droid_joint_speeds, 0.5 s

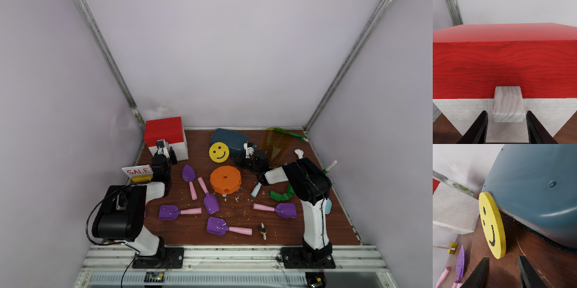R joints 22 126 59 48 -26 45, 473 -33 48, 62 71 -33, 26 -58 -77, 31. L joints -1 95 35 50 -12 -1, 454 331 153, 97 19 -17, 19 -98 0, 47. Camera -49 63 800, 64 1 -77, 0 -100 -1

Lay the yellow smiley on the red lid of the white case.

[0.01, 0.05, 0.07, -0.03, 0.00, -0.01, 0.67, -0.05, -0.22, -0.18, -0.04, -0.06, 0.00, 0.49]
